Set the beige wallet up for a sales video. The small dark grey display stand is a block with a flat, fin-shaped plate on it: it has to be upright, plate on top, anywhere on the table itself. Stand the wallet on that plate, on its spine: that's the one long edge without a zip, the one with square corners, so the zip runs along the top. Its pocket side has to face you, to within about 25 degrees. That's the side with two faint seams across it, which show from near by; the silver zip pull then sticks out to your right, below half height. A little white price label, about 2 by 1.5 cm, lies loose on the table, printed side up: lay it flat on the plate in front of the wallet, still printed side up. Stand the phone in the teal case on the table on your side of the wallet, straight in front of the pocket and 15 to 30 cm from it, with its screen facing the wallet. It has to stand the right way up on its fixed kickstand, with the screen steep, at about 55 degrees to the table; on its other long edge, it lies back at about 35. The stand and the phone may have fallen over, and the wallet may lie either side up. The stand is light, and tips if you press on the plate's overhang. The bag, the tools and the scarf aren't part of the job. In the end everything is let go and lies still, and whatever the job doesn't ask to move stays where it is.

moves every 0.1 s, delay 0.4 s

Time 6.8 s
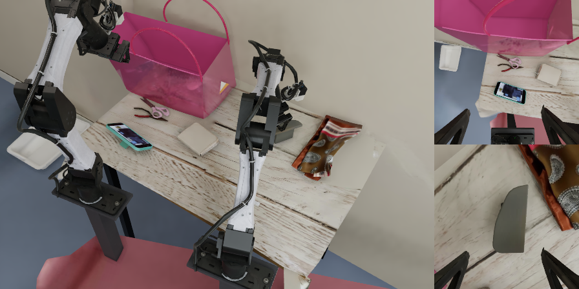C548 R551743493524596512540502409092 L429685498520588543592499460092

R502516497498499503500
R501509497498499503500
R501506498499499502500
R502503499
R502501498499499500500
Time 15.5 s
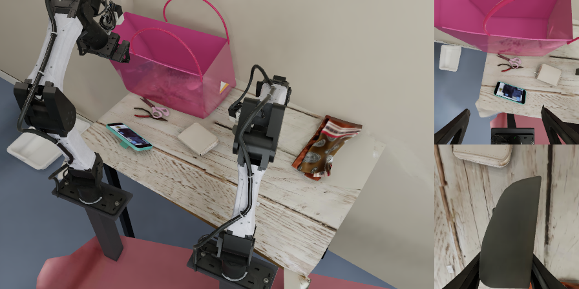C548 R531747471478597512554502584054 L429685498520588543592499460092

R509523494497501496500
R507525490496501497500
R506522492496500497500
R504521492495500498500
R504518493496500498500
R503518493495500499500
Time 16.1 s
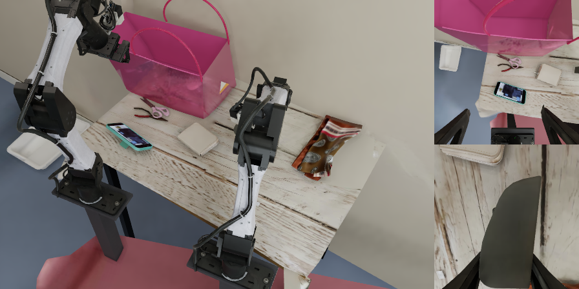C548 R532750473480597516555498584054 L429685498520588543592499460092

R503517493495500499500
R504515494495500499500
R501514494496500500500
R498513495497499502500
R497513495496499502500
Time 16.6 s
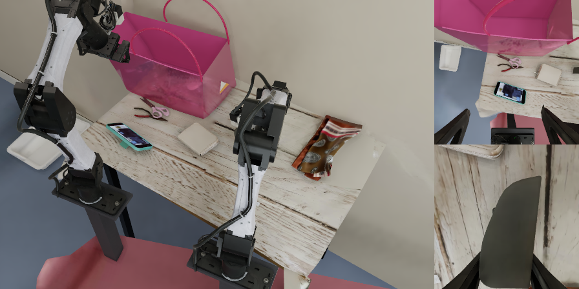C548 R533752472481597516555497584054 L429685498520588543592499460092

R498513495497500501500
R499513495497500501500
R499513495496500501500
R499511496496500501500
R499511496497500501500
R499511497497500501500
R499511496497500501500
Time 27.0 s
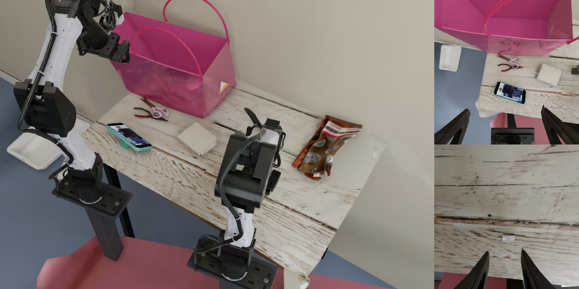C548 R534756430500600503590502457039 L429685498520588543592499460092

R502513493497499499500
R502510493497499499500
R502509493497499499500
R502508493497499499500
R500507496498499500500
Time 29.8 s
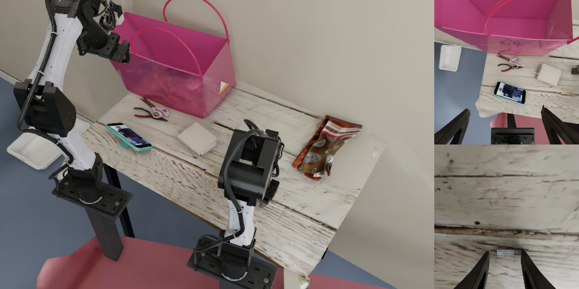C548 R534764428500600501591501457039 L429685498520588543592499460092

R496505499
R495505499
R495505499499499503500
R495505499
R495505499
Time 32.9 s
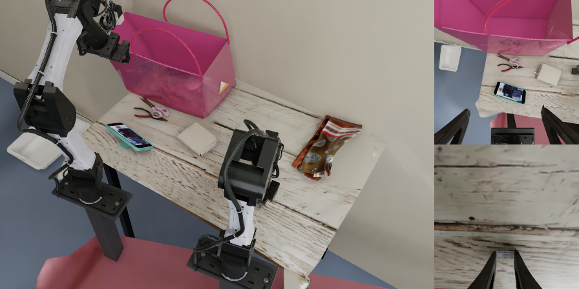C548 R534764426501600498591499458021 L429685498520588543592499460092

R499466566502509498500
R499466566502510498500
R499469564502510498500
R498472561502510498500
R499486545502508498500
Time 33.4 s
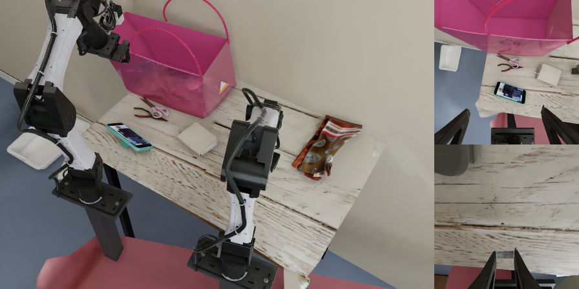C548 R533747442499600498590500456021 L429685498520588543592499460092

R499499533502507498500
R499506516501504498500
R499507509501503498500
R500503505
R500501502
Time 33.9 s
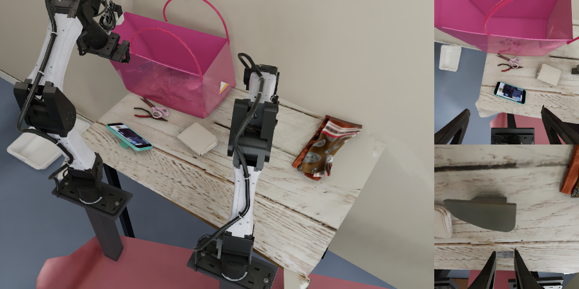C548 R532738464499600498586500448021 L429685498520588543592499460092

hold
hold
hold
hold
hold
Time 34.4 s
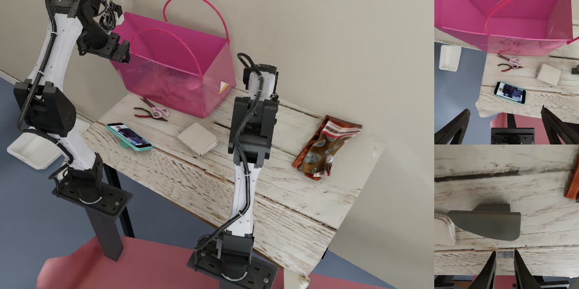C548 R532741468499600499584501445021 L429685498520588543592499460092

hold
hold
hold
hold
hold
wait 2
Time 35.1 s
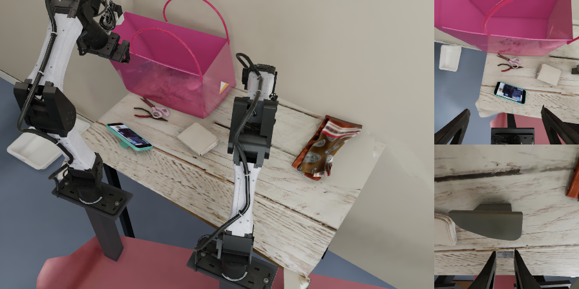C548 R532741468499600499583500445021 L429685498520588543592499460092

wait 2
R500502501
R500504503
R497508504501500502500
R494512504502501504500
R494513502501501504500
R494513500499501503500
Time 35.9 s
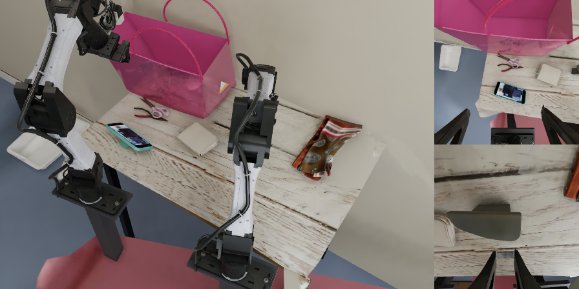C548 R532741468500600499583499445021 L429685498520588543592499460092

R495511500499501503500
R495509500
R496505500
R496503500
R496501501
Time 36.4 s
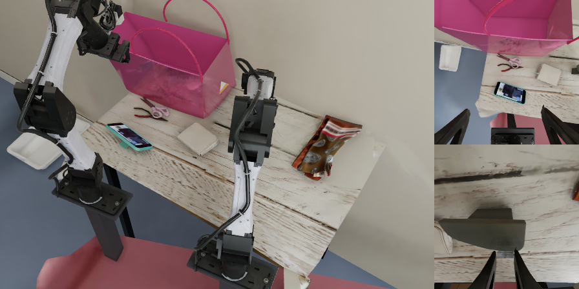C548 R532746469500600499583500444021 L429685498520588543592499460092

R496500501
R499500501501500501500
R501500501501500499500
hold
hold
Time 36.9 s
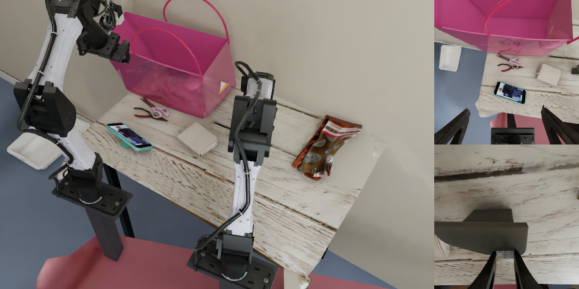C548 R531748468499600498583499444021 L429685498520588543592499460092

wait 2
R500499501501500500515 L506506499499497500500
R500499501501500500515 L512511497498493500500
R500497500500500500509 L525525494496484499500
R501495499 L532535491495475499500
R501486499 L537544489494467499500
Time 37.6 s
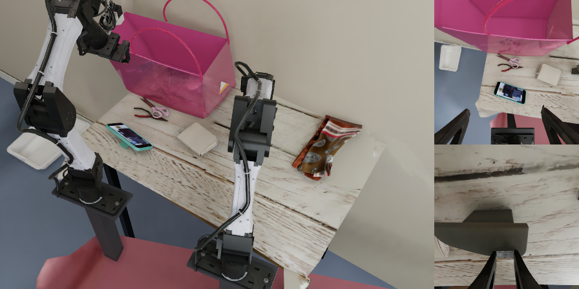C548 R531749468500600498583499444023 L429685498520588543592499460092

R501477501 L538547490494460500500
R505462499504500500500 L540550491494456500500
R508451499508500499500 L542554494494453500500
R515440487513498498500 L544557494494451500500
R522428481518496497500 L546557493496450499500
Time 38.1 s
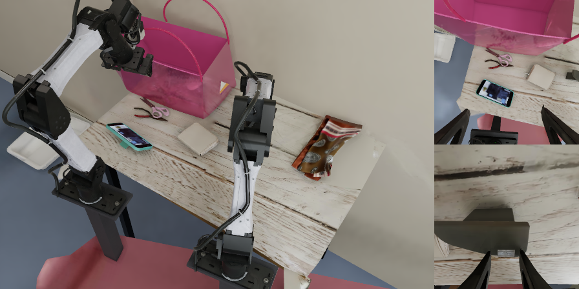C548 R531748468500600498583499444034 L443695495517590539595496469092

R527427471519495496500 L549556492497450499500
R526437464516494497500 L553552493498451498500
R518455470512494498500 L554547495499454496500
R512468477509494499500 L551547494499456496500
R505481487505494500500 L537543496500465496500
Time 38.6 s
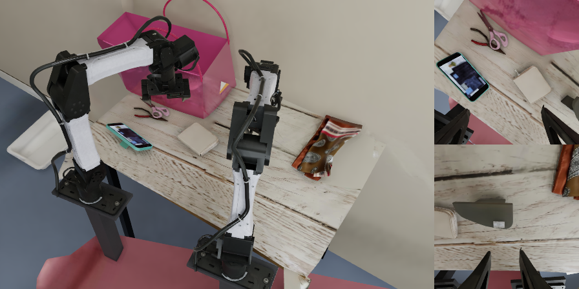C548 R535731463501600507583502445034 L467721488493596528598502520092

R501489492503496501500 L525540497499473497500
R499492495502497501500 L511528500500483497500
R499492495502498502500 L507519503501490497500
R499491495502498502500 L502510502501495498500
R499491495502499502500 L497508499500497501500
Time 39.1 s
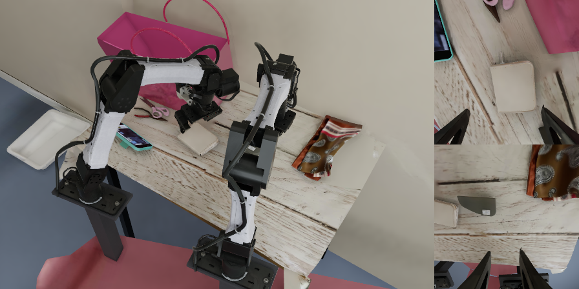C548 R542717454505598518586505449034 L487743485480596517578505563092

R499491496503499501500 L496508498499498502500
R500491497503499501500 L496507498
R500491496503499501500 L496507498
R500490497503499501500 L496507498
R500490497503499501500 L496507498
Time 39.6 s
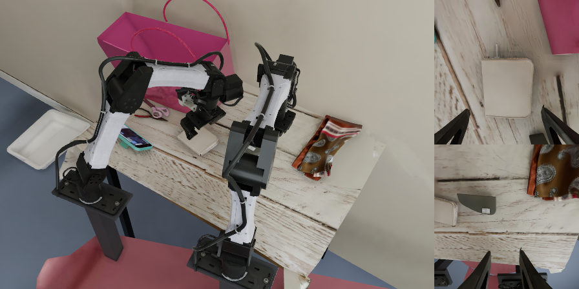C548 R542717454505598518586505450034 L490748486482597517571500570092

R500490497503499501500 L496507498
R500490497503499501500 L497506499
R500490497503500501500 L498504500
R500491497503500501500 L499503500
R500492499 L499503500
R500494499 L499502500
R500495499 L499502500
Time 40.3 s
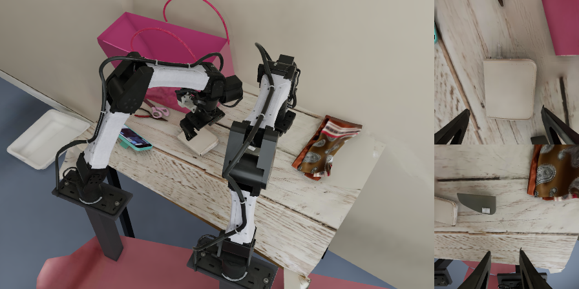C548 R542717454504598518587505450034 L489748485481597517571501571092

R500495499 L499502500
R500495499 L499502500
R500495499 L499502500
R500495499 L499502500
R500496500
R500497500
R500498501
R500498501
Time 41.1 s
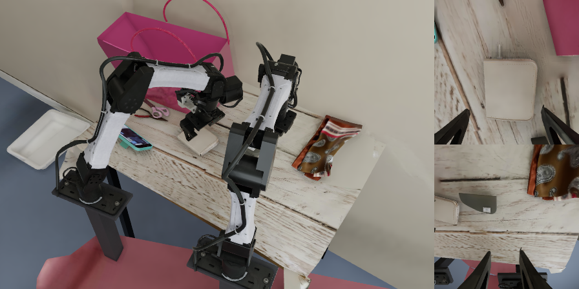C548 R542716453504598519586507450034 L489749485481597516570502571092

R500498501
R500498501
R500498501
R500498501
R500498501
R500498501
R500498501
R501498501
R501498501 L503495507507499494500
R501498501 L506489514514499488500
R500498501 L501484510517499485500
L496477506519500484500
L490480502517499486500
L486487502515499489500
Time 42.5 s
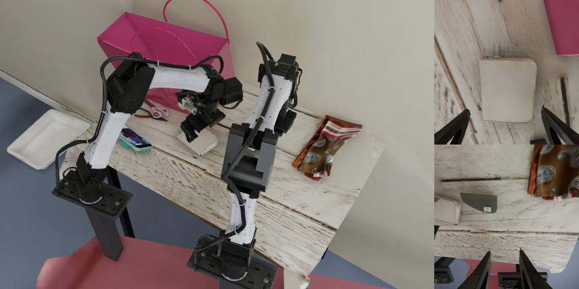C548 R542715453503598520587507450034 L490752486484597518570498571092

L488496498512500493500
L492502495510501495500
L495508496507501498500
L495512497504500500500
L499508501503501501500
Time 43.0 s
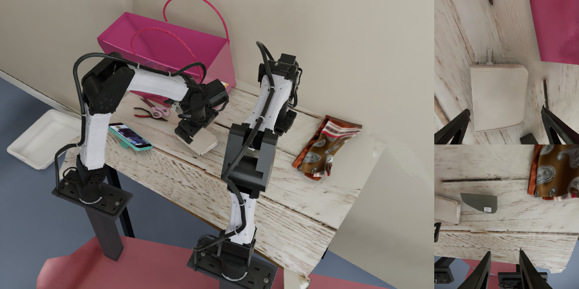C548 R542715453503598520587507450034 L488751487503593536566471570092

L502506502503502502500
L507501510504502501500
L511495517504501500500
L511498514501502502500
L510501510498502503500
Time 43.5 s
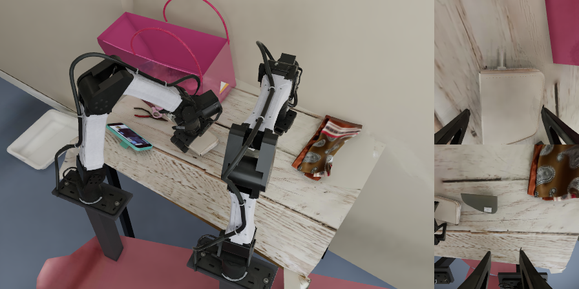C548 R542715453503598520587507450034 L485757486505591540565466568092

L506503508494502506500
L505504507491502508500
L505505507489502510500
L506505508489502510500
L509503509490502509500
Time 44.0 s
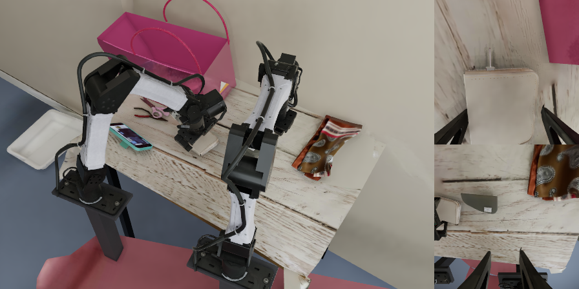C548 R542715453503598520587507450034 L488759488503592540567469568092

L510501510490501508500
L512500512493501505500
L515498514495501502500
L513496512
L509496509
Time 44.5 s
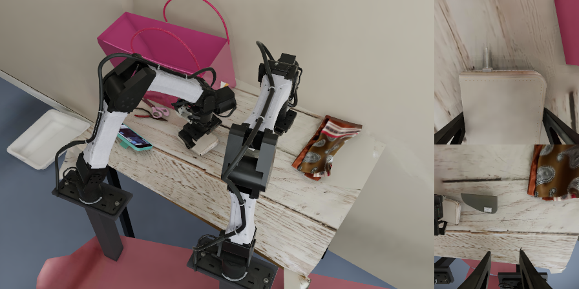C548 R542715453503598520587507450034 L488761489488596523570492571092

L503497502
L501499498499502500500
L501499498
L500499498
L501499498
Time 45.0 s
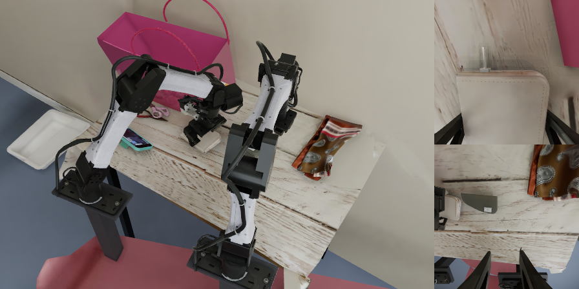C548 R542715453503598520587507450034 L491762491483597518569499572092

L500499498
L500499498
L500499498
L500499498
L500499498
L501499498
L501499498
L501499498
L501499498
L501499498
L501499498499502500493
L501499498499502500493
L501499499499502500486
L500499499500501500486
L500499499500501500486
L500499499500500500486
L500499499500500500493
L500499499500500500493
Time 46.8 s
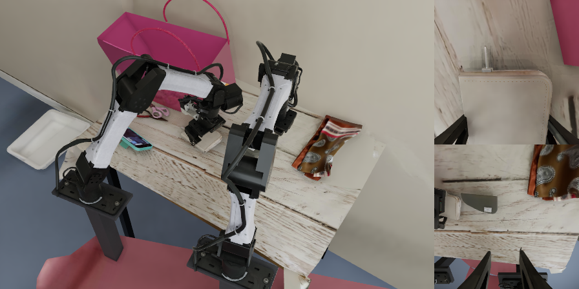C548 R542715453503598520587507450034 L491762491483597517570499571081

L500499499500500500493
hold
hold
hold
L500496500
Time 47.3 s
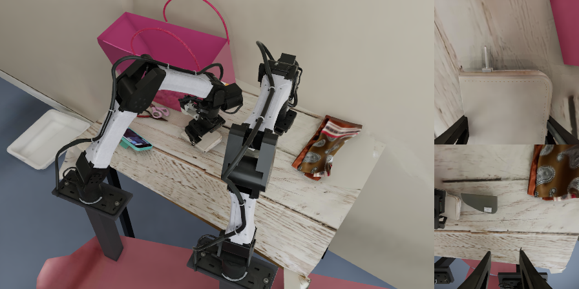C548 R542715453503598520587507450034 L491762491483597517570499571080

L500493500
L500482499
L501470499500501500490
L504459496503506494490
L511450495507512487490
L509449482510522481490
L506456471511530479490
L500464463510536480490
L499468462510539481490
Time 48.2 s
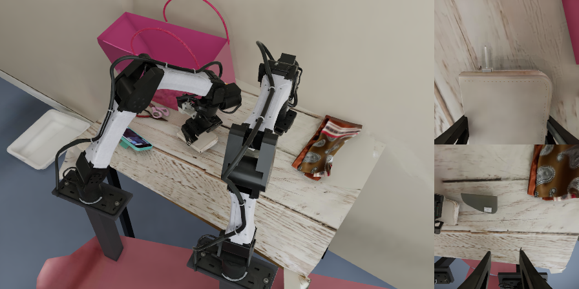C548 R542715453503598520587507450034 L488758488480597513572505569080

L501470465510540480490
L504470467511541480490
L507471471511541480490
L509471473511542479490
R493493501502500505530 L512471478511542479490
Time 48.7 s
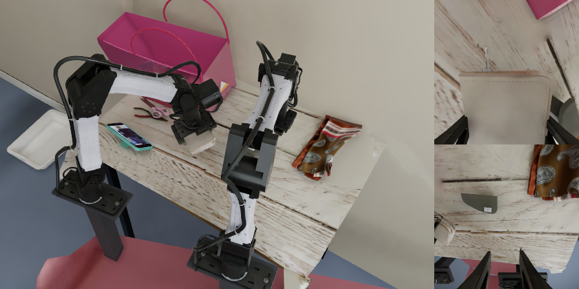C548 R542715453503598520587507450034 L488745476513596525589477540080

R485487502504501510530 L514471480511543478490
R467471507509502521515 L516470487512543477490
R452459510512504531500 L516470489512544477490
R444455514515506536500 L519468492512545476490
R440458516515506538500 L521466494512546474490
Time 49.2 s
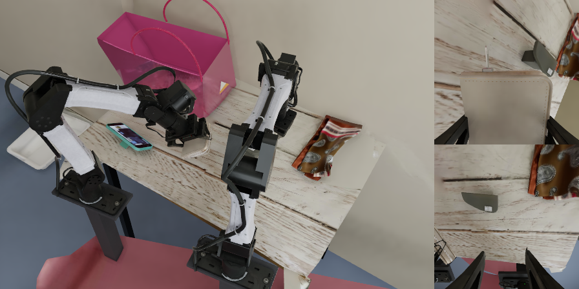C548 R541714453502598520587509451056 L490736463555582517584447485080

R449478515510505531500 L522467496512545474490
R457495516506503524500 L525461498512543472490
R468509512501501516500 L525456501512536473490
R477517506496501511500 L520460501511528476490
R486514503496501507500 L513468500508518483490
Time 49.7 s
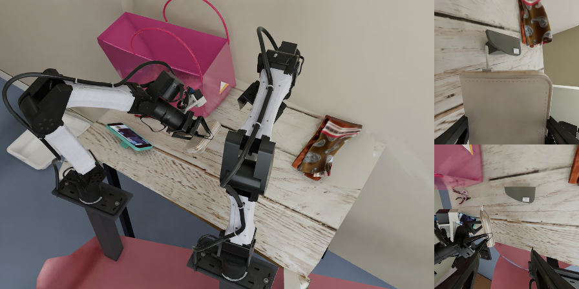C548 R527700455475590534577540450064 L494731462575566494554434448080

R490511501497501505500 L509474501506511487490
R493509500497500504500 L507477504505506490490
R493508499497500503500 L507479506504503492490
R493507499498499503500 L506480507503502493490
R493507499498499503500 L506480508503501494490
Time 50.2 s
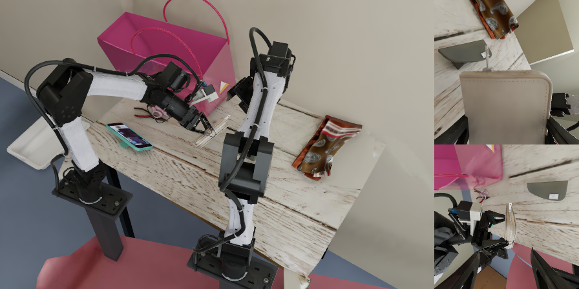C548 R517699461461582542567557452064 L500726462579550466514431429080

R493507499498499503500 L507481508503501494490
R494507499498499503500 L507481508503501494490
R494507499498499502500 L507481508503501494490
R494507499498499502500 L507481508503501494490
R494507499498499502500 L507481508503500494490
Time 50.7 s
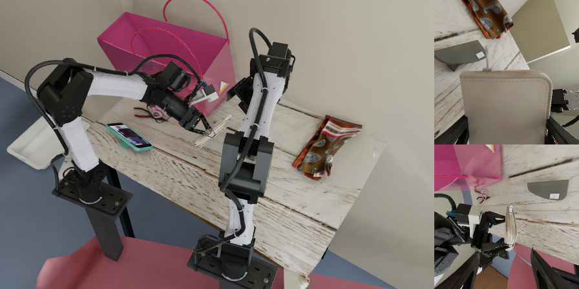C548 R516699461460582542566557451064 L500725461579549464510431428080

R494507499498499502500 L507481508503500494490
R494507499498499502500 L506481508502500494490
R495506500498500502500 L506481508502500494490
R497504500 L506481508502500494490
R498502500 L507482508503500494490
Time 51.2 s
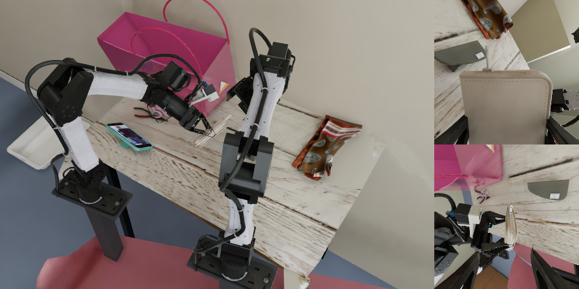C548 R516699461460582542566557451064 L500725461579549463509431428080

R499502500 L507482508503500494490
R499502500 L506484506502500495490
L505485506502500495490
L505485506502500495490
L505485506502500495490
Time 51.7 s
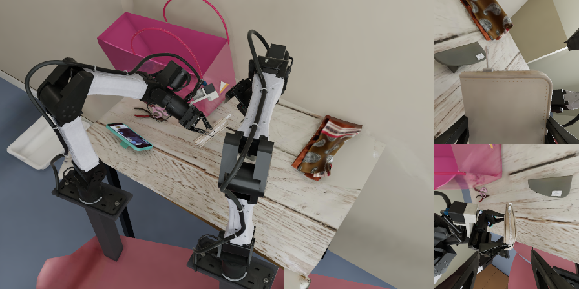C548 R515701460459582540566557451064 L500724462580548464509431428080

L505485506502500495490
L505485506502500495490
L505485506502500495490
L506486506502500496490
L506486506503500496490
L504488505502500496490
L503491504501500497490
L503492503501500497490
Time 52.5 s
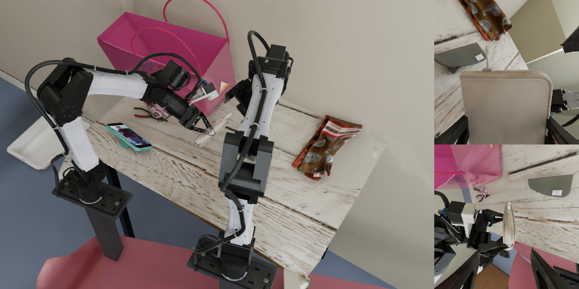C548 R515701460459582540565557450064 L500724462580548463508431428080

L503492503
L503492503
L502493503
L503493503
L503493503
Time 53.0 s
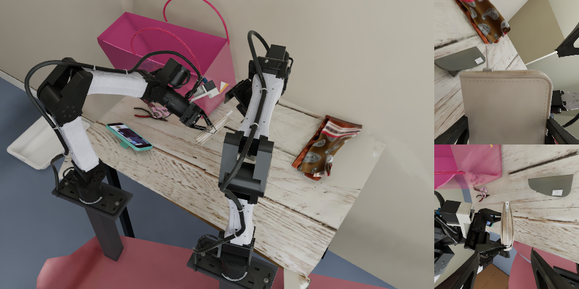C548 R515701460458582540565557450064 L501722462581547464507432427080

L502493503
L502493503
L502493503
L503493503
L503493503
L502493502
L502494502
R499502503 L501497501501500499490
R498504506501500500500 L500500500500500500490
R495511507
R493518507499500502500
R492523507498501501500
R491524508498502500500
R490530508496501500500
R491535508493502499500
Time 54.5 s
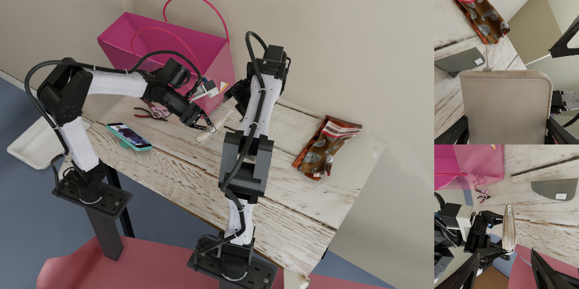C548 R514703463458581541566558452064 L501722462581546464507432427080

R493532507493502499500
R495530506493502499500
R498523503494502499500
R500518502495502498500
R503513502496501498500
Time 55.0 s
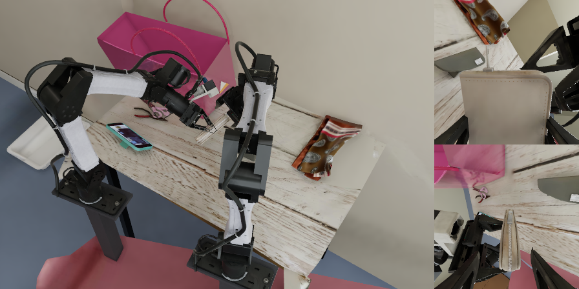C548 R508712466456580541565559453064 L501722462581546464507432427080

R504512502496501498500
R503505501499501499500
R502499500501501499500
R502499499501501499493
R502498499500501499493
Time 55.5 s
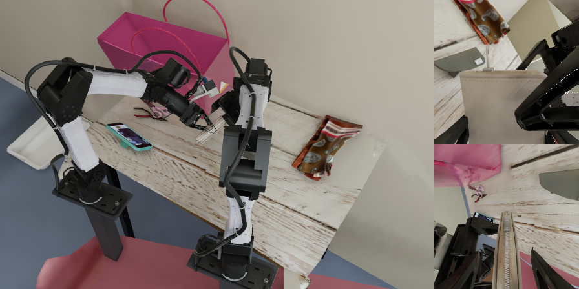C548 R506717467456581538565558451064 L501722462581546464507432427080

R502498499500501499486
R502498500500501499486
R502498500500501499486
R502498500500501499486
R502498500500501499486
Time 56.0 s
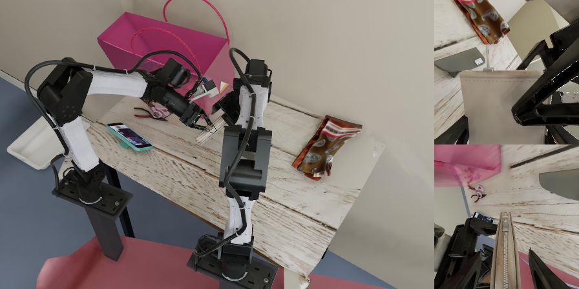C548 R506717467456581538565558451056 L501722462581546464507432427080

R502498500501501499486
R502498500501501499486
R502498500500500499486
R501498500501500499488
R501498500501500499489
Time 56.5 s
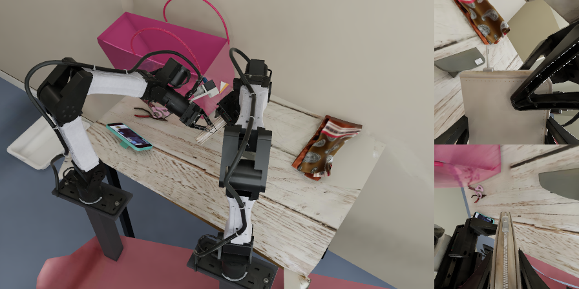C548 R506717467456581538565558450029 L501722463581546464507432427080

R501498500501500499493
R501498500501500499493
R501498500501500499493
R501498500
R501498500
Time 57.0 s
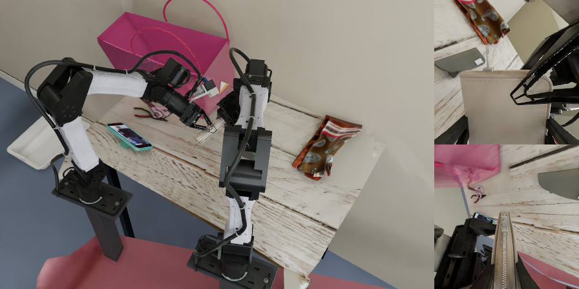C548 R506718467457581538565558450018 L501722463581546464506432427080

R501498500
hold
hold
L500501500500500501514
L500501500500500501513
L500501500500500501508
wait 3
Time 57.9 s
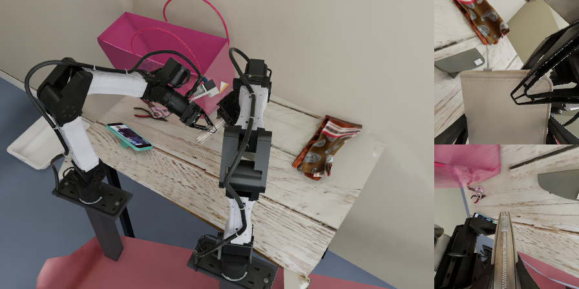C548 R506717467457582539565558451018 L501722463581546464506432427087

L498500501
L495499502
L488494506
L481488511502499499500
L469479518506496500500
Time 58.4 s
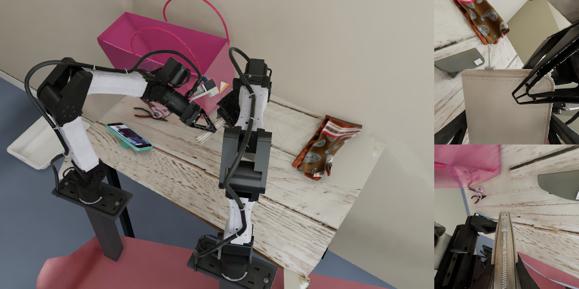C548 R506717467458582539565558451018 L501722462581546463506431428091

L460473524509492501500
L456470529515487504500
L456470530518485507500
R503502500497504502490 L464478525517487508500
R506503501494508504490 L473486522514489507500
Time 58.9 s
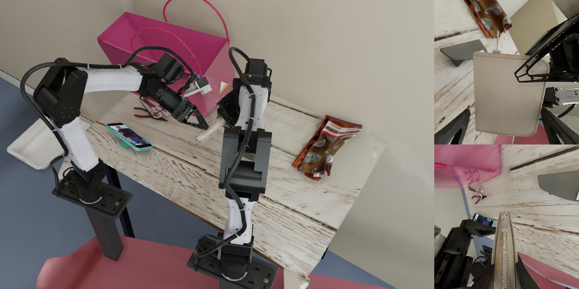C548 R506717467458581540565558451018 L492719464579549464513429431091

R514504502489517508490 L484496514509493505500
R521505505485525511490 L491500509506496504500
R528504509482532513490 L495500505504498502500
R530502510481536515490 L496499504503498501500
R530501511480538515490 L497499503503498501500
